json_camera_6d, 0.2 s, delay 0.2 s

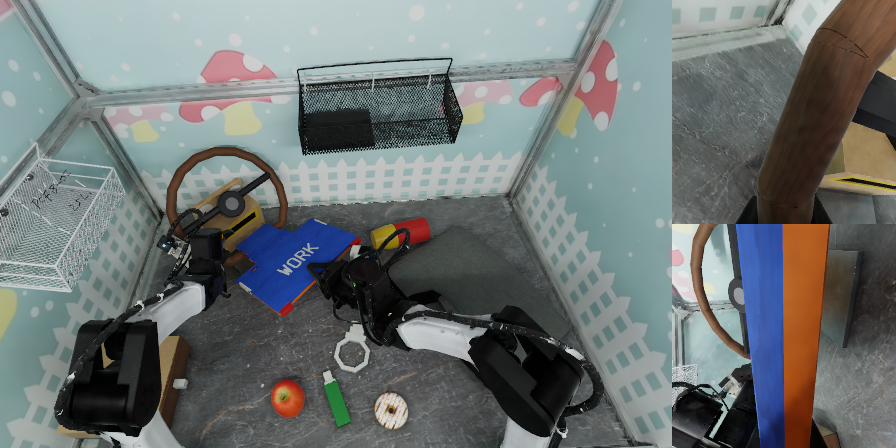R -49 105 816, -71 -31 63, 22 75 62, 13. L -338 78 914, -42 -20 89, 53 -84 6, 24. Camera 861, -3 -64 -77
{"right": {"position": [-0.049, 0.105, 0.816], "rotation": [0.663, -0.585, 0.467, 0.223, 0.750, 0.623], "gripper": 0.013}, "left": {"position": [-0.338, 0.078, 0.914], "rotation": [-0.736, -0.499, -0.456, 0.533, -0.844, 0.063], "gripper": 0.024}}

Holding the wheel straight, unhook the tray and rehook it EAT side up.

{"right": {"position": [-0.051, 0.099, 0.810], "rotation": [0.663, -0.588, 0.463, 0.207, 0.739, 0.641], "gripper": 0.000}, "left": {"position": [-0.338, 0.078, 0.914], "rotation": [-0.736, -0.501, -0.455, 0.534, -0.843, 0.064], "gripper": 0.000}}
